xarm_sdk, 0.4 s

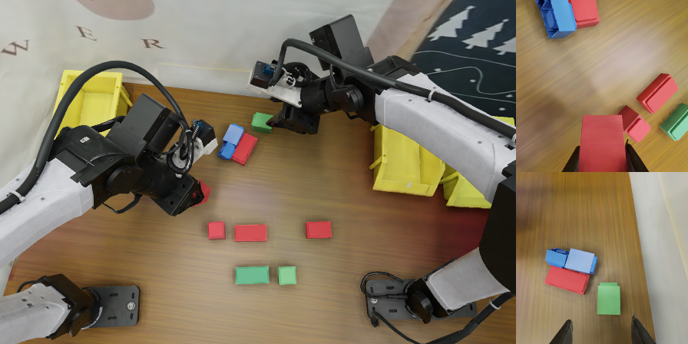R 342 -47 109, 16 63 -76, 98 -22 3, 44. L 192 106 97, 0 -37 -93, -63 -72 29, 31. Camera 49 -2 728, 27 -2 -96, -2 -100 1
right.set_servo_cartesian([342.0, -47.1, 108.6, 177.7, -40.4, 78.9])
right.set_gripper_position(409)
left.set_servo_cartesian([192.3, 105.6, 97.3, 162.5, -13.5, -37.1])
left.set_gripper_position(291)

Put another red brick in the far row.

right.set_servo_cartesian([354.9, -38.4, 80.9, 180.3, -44.8, 76.4])
right.set_gripper_position(414)
left.set_servo_cartesian([179.7, 116.3, 106.7, 167.2, 1.4, -23.8])
left.set_gripper_position(0)
